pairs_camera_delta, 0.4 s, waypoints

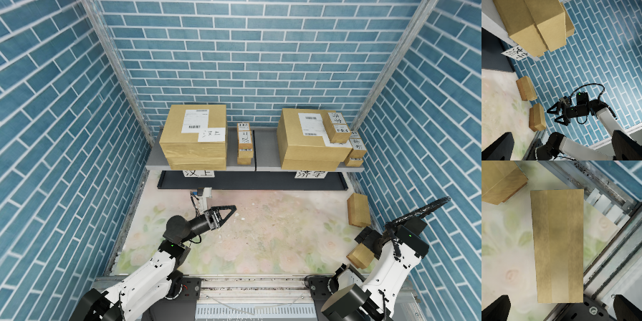R 484 329 717, 21 48 85, 62 60 -50, 93. L -29 168 677, 90 -40 16, 6 -26 -96, 87. Camera 881, 2 -64 -77

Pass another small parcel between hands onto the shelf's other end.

R: position x=+2 y=+6 z=+13 rotation rx=-1.0 ry=-1.6 rz=+0.7 grip=+1 | L: position x=+0 y=+0 z=+0 rotation rx=-0.4 ry=+0.1 rz=+0.1 grip=+1
